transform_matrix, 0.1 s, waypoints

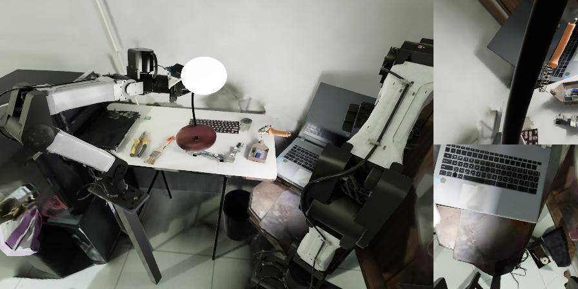R 273 -360 312, 47 -3 -88, -3 -100 2, 95. L 312 157 310, 65 -74 -18, -64 -39 -66, 9. Camera -290 -236 663, 67 36 -65, 47 -88 0
right matrix: 0.883 -0.029 0.468 0.273 -0.019 -0.999 -0.027 -0.360 0.469 0.015 -0.883 0.312; gripper: 0.095
left matrix: -0.418 -0.637 0.648 0.312 -0.547 -0.392 -0.739 0.157 0.725 -0.664 -0.184 0.310; gripper: 0.009

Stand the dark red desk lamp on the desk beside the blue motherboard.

left matrix: -0.386 -0.611 0.691 0.337 -0.571 -0.430 -0.699 0.216 0.724 -0.665 -0.183 0.310; gripper: 0.000
